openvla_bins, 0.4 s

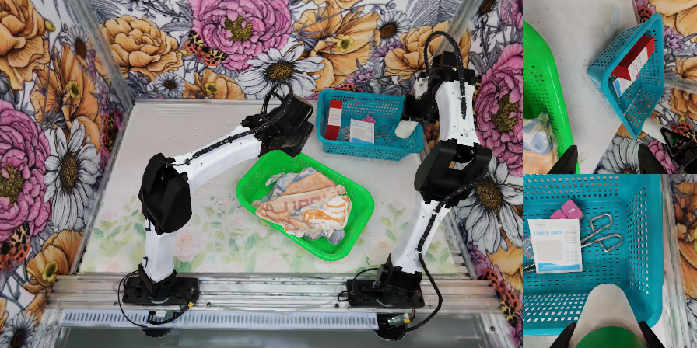R 464 -170 936, 7 20 98, 98 16 -11, 48. L 121 -111 868, 46 -11 88, 42 -85 -33, 47. Camera 888, 0 -55 -84

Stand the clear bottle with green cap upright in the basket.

130 129 160 133 129 127 118 128 128 128 128 128 128 133
